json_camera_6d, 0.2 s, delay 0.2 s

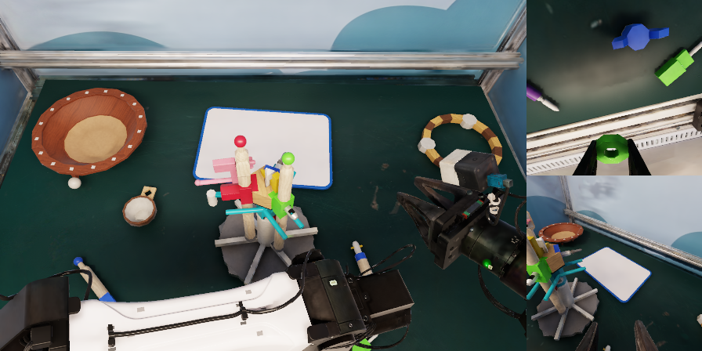R 206 24 524, -55 -50 66, 80 -54 26, 30. L 65 266 561, 4 61 79, 98 13 -16, 29. Camera 703, 1 -54 -84
{"right": {"position": [0.206, 0.024, 0.524], "rotation": [-0.232, -0.673, -0.702, 0.800, -0.542, 0.256], "gripper": 0.030}, "left": {"position": [0.065, 0.266, 0.561], "rotation": [0.204, -0.777, 0.595, 0.978, 0.134, -0.160], "gripper": 0.029}}

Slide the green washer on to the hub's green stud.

{"right": {"position": [0.206, 0.024, 0.524], "rotation": [-0.231, -0.673, -0.703, 0.799, -0.543, 0.257], "gripper": 0.032}, "left": {"position": [0.082, 0.236, 0.486], "rotation": [0.274, -0.750, 0.601, 0.924, 0.032, -0.382], "gripper": 0.000}}
